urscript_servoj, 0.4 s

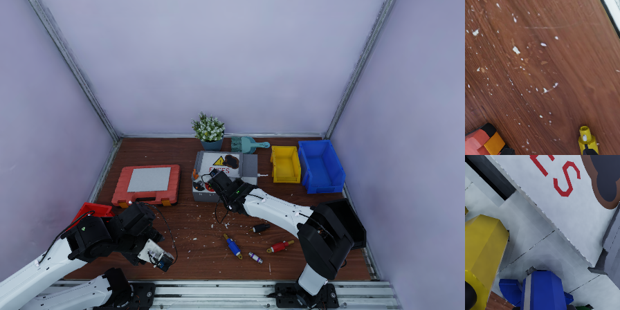R joints 48 96 68 -31 35 -7, 337 -78 134, 70 -8 -71, 47 -69 54, 26. L joints -49 50 54 -75 1 74, 109 176 170, 22 -27 -94, -80 50 -33, 43. Camera -117 -69 877, 64 1 -77, 0 -100 -1
servoj([0.8357, 1.6717, 1.1824, -0.5418, 0.6042, -0.1233]) # right
rq_move(181) # right
servoj([-0.8526, 0.8717, 0.9469, -1.3028, 0.0137, 1.2987]) # left
rq_move(133) # left

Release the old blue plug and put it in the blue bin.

servoj([0.8457, 1.6446, 1.1780, -0.5617, 0.5989, -0.0938]) # right
rq_move(215) # right
rq_move(132) # left
